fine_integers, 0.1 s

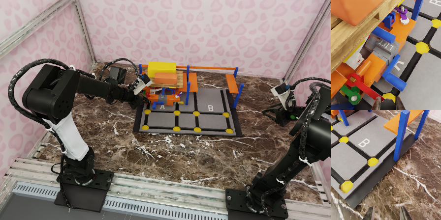R 330 -362 140, 56 59 -58, 72 -69 0, 30. L 364 153 94, 50 -59 -64, -77 -64 -1, 17. Camera -278 -32 746, 67 10 -74, 15 -99 0
33036,-36154,14036,-23036,-9850,-11943,2962,36420,15285,9384,23159,-10937,10987,1683

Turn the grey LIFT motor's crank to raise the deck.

33020,-36144,14032,-23035,-9847,-11939,3102,34849,14956,9413,23185,-10901,10863,1204
